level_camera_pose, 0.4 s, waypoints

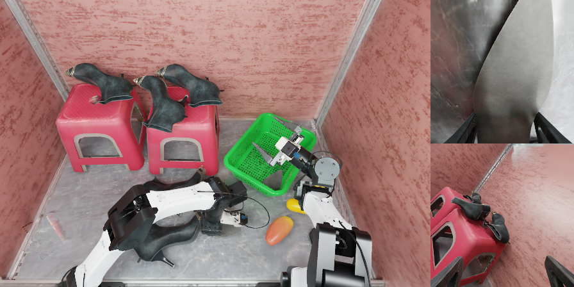R 152 537 478, -77 -25 58, 59 -63 51, 89. L -6 877 339, -8 100 1, -5 1 -100, 64. Camera 891, 1 78 63, 100 -1 0
R538634369423475558559437551089 L498719335492600501495501400064

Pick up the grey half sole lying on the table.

R538634369423475558559437551088 L498711333486599497495497400059
